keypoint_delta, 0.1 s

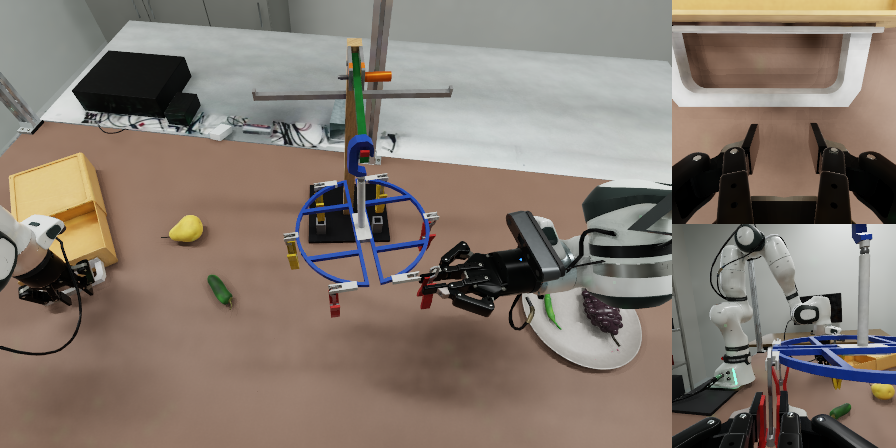R 151 551 261, -99 3 -14, -14 7 99, 18. L -604 791 347, 2 100 -1, 87 -1 50, 45. Camera 839, 0 82 57, 100 0 0

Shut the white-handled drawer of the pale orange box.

R500500500498501518502498482 L494520502506500492498499489
